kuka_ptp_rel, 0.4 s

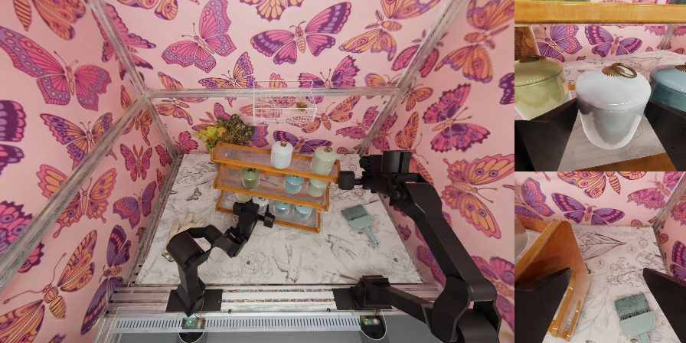R joints 1 70 73 -44 -1 -1, 353 -296 279, 76 3 -65, 4 -100 -1, 86. L joints -42 107 27 64 -18 -5, 353 62 76, 89 -37 -25, -38 -92 0, 71. Camera -48 69 800, 63 0 -77, -1 -100 -1

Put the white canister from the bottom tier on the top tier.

L: PTP_REL {A1 -0.26, A2 -1.02, A3 -0.91, A4 -0.12, A5 -0.24, A6 -0.09}
L: GRIP(57.1)
